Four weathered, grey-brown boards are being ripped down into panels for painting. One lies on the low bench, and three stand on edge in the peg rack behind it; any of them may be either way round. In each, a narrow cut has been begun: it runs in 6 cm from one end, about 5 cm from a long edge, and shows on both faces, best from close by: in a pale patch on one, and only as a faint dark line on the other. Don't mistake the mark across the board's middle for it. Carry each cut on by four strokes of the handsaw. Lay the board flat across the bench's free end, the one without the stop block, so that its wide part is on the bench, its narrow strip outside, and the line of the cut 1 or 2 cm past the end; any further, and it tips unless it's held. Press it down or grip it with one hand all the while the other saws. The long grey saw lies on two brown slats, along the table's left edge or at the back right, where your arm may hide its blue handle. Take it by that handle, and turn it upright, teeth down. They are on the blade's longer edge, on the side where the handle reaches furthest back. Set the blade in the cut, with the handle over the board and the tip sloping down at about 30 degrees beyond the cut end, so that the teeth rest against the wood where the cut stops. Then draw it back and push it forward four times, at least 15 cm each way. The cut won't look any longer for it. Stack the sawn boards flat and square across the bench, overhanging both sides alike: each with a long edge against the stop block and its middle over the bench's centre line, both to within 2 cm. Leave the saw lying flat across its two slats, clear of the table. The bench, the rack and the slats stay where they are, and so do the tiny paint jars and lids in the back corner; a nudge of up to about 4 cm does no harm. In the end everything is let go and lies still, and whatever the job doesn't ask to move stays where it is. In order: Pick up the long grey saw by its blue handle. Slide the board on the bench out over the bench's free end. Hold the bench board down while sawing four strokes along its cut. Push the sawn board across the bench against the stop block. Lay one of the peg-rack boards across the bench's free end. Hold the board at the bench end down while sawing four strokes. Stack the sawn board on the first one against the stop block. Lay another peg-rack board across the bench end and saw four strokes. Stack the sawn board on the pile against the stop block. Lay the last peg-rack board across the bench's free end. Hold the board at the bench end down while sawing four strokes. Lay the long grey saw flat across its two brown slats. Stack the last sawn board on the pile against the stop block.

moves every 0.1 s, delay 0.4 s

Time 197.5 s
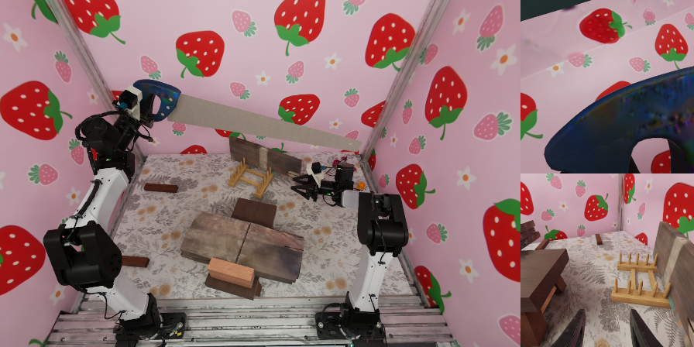C549 R531680393404508528528505596043 L418587406542458580585550482027

R531504559509508501500
R523502542507506500500
R516500525505506499500
R512497512504505499500
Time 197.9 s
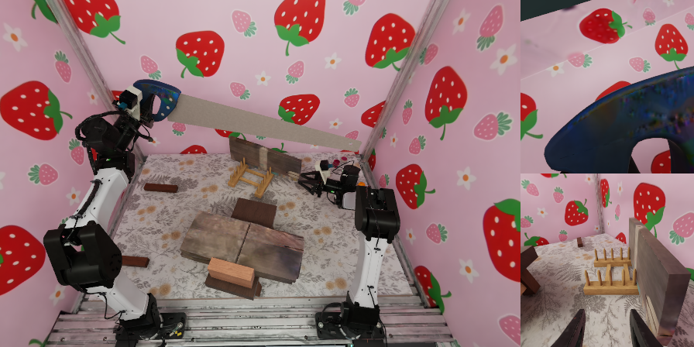C549 R541687406407503538538508592043 L418587406542458580585550482027

R511495512505505499500
R511495512505506499500
R511495513505506499500
R511496512504506499500
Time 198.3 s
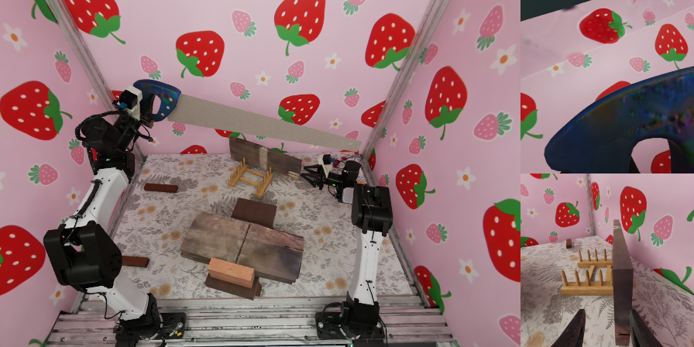C549 R545689416408500539539506592043 L418587406542458580585550482027

R509499509503505499500
R505501506501504499500
R501502503
hold
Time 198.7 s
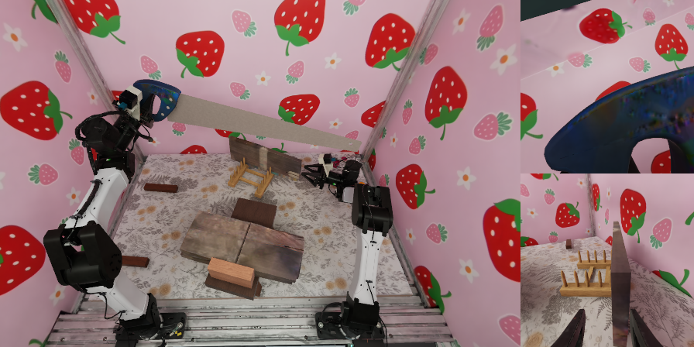C549 R545688417408500539539504592043 L418587406542458580585550482027

hold
hold
hold
hold
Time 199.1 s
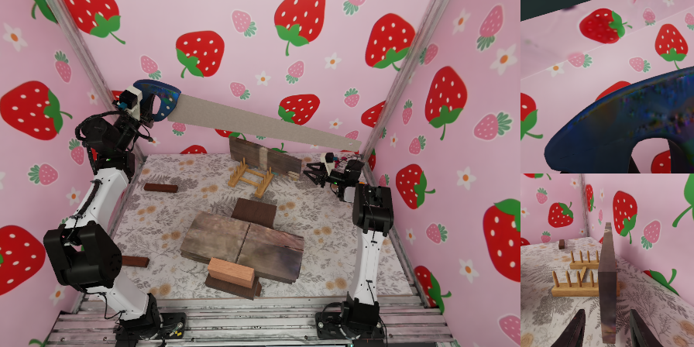C549 R548688419410500543543502590043 L418587406542458580585550482027

R490499504
R480496509
R471495513
R464495514
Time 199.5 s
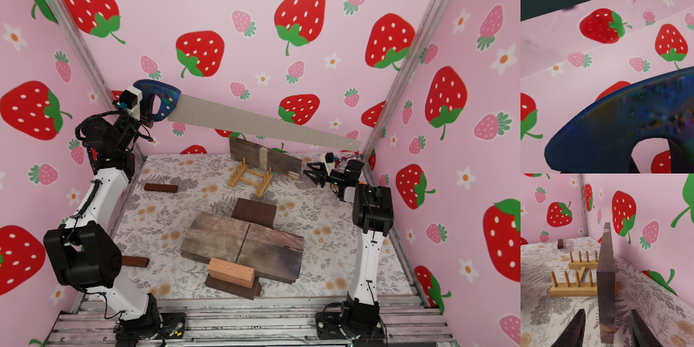C549 R548688419410500544544501590043 L418587406542458580585550482027

R465498514
R469501515
R476502514497501501500
R479502512497501502500
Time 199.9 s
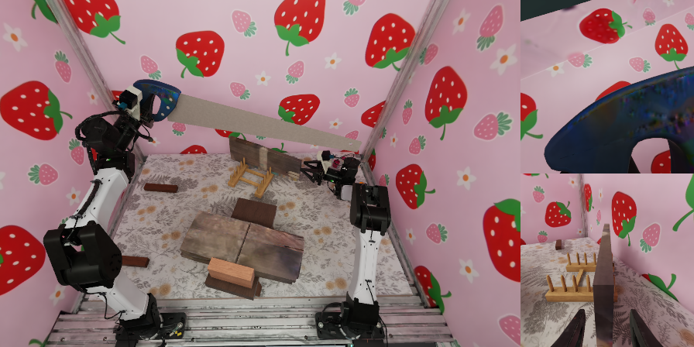C549 R543687422410500544544500590043 L418587406542458580585550482027

R483501510497501502500
R484500508497501501500
R489499505
R492498503
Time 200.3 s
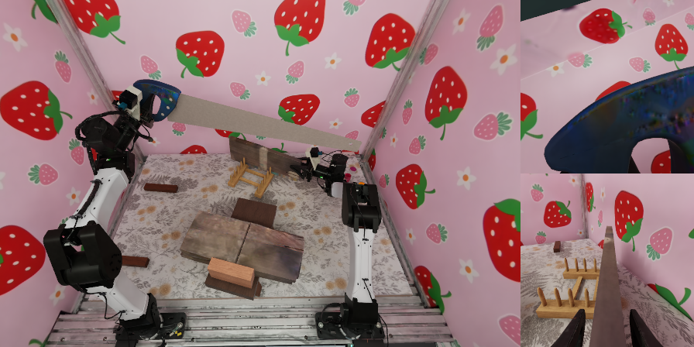C549 R533687426410500543543499590043 L418587406542458580585550482027

R496499502
R497499501
R496498500499500501460
R496499500499499501460
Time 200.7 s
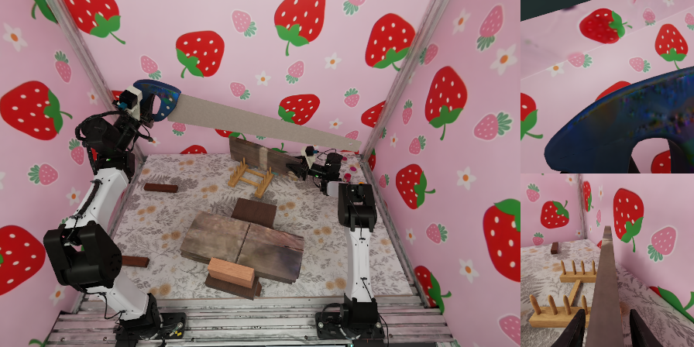C549 R530687428410500544544501590043 L418587406542458580585550482027

R496499500499499501479
R497499500500500501482
R497499500500500501482
R497499500500500501482
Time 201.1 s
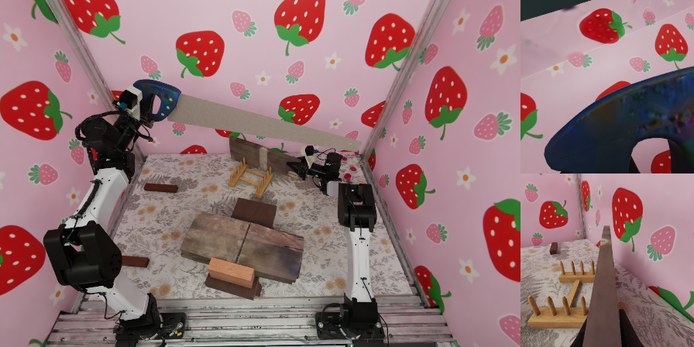C549 R530687429410500544544501590020 L418587406542458580585550482027

R497461499511499500490
R497423497522499499490
R497408497522498499490
R497393496521498499490
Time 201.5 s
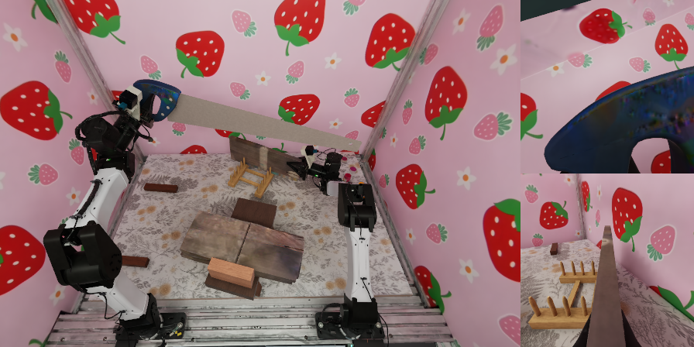C549 R530687429410500544544502590019 L418587406542458580585550482027

R496379494522499499490
R497366492524499499490
R498370491528498499490
R499374490531497499490
